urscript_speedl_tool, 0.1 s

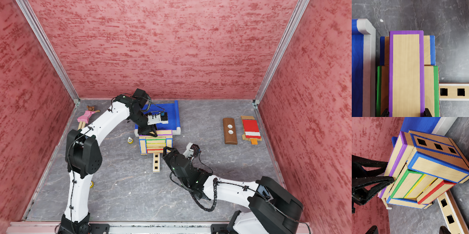R -28 752 413, -42 40 82, 40 89 -22, 57. L -97 760 530, 50 87 0, 6 -3 -100, 31. Camera 893, 0 77 64, 100 0 0

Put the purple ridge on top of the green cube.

speedl(in_tool([0.000, 0.000, 0.000, 0.00, 0.00, 0.00]), a=5) # right
rq_move(103) # right
speedl(in_tool([0.017, -0.011, -0.008, 0.05, 0.05, 0.03]), a=5) # left
rq_move(255) # left
